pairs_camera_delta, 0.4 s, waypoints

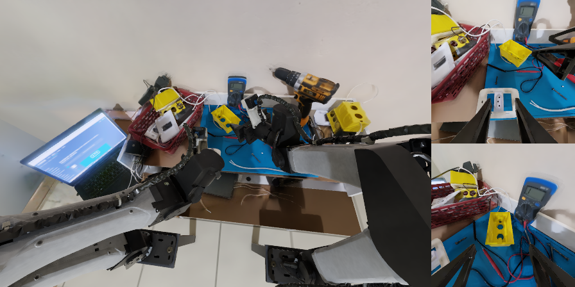R 93 -84 572, -52 -45 72, 80 -54 24, 85. L -32 24 522, 14 -46 88, 99 7 -12, 39. Camera 561, -5 -49 -87

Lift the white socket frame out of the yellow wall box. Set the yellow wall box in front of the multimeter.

R: position x=+4 y=+17 z=-7 rotation rx=-3.6 ry=+0.2 rz=-1.3 grip=+1 | L: position x=-12 y=+6 z=-33 rotation rx=-2.0 ry=-2.5 rz=+0.6 grip=+1
